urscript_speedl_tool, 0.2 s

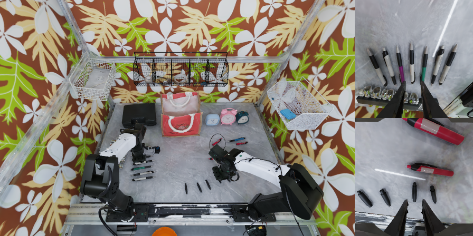R 234 863 273, 0 100 -1, 97 0 23, 29. L -206 836 367, -1 100 -1, 19 -1 -98, 25. Camera 901, 0 78 62, 100 0 0

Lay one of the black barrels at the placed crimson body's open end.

speedl(in_tool([0.008, -0.003, 0.029, 0.00, 0.00, 0.00]), a=5) # right
rq_move(173) # right
speedl(in_tool([0.000, 0.000, 0.000, 0.00, 0.00, 0.00]), a=5) # left
rq_move(188) # left
